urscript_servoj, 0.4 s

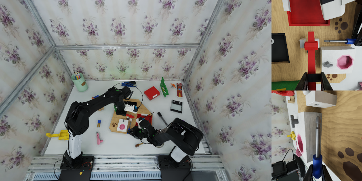R joints 48 92 16 41 -21 72, 184 -17 43, 26 80 -54, -9 -54 -84, 13. L joints -40 118 99 -67 10 58, 298 18 107, -5 -18 -98, -99 15 2, 22. Camera -127 -60 887, 64 -1 -77, -1 -100 0
servoj([0.8292, 1.6113, 0.2827, 0.7154, -0.3600, 1.2551]) # right
rq_move(216) # right
servoj([-0.6956, 2.0586, 1.7266, -1.1667, 0.1712, 1.0181]) # left
rq_move(192) # left

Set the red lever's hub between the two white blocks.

rq_move(255) # right
servoj([-0.6980, 2.0560, 1.7277, -1.1573, 0.1446, 1.0190]) # left
rq_move(255) # left
